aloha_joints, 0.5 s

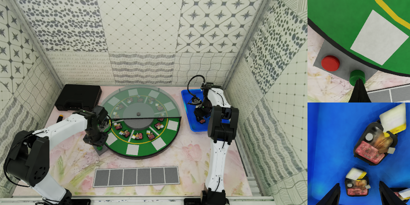R joints -8 138 118 -69 0 -36, 463 -371 21, -1 0 -100, 47 -89 0, 60. L joints -21 96 64 -57 -1 -5, 273 205 59, -1 1 -100, -26 -96 0, 0. Camera -110 -61 874, 63 -1 -77, -1 -100 1
[-0.363, 1.678, 1.121, -1.001, -0.011, -0.093, 0.00, -0.139, 2.408, 2.056, -1.208, -0.006, -0.625, 0.66]

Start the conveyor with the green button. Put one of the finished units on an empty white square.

[-0.373, 1.692, 1.037, -0.907, -0.011, -0.104, 0.00, -0.138, 2.415, 1.995, -1.148, -0.006, -0.633, 0.65]
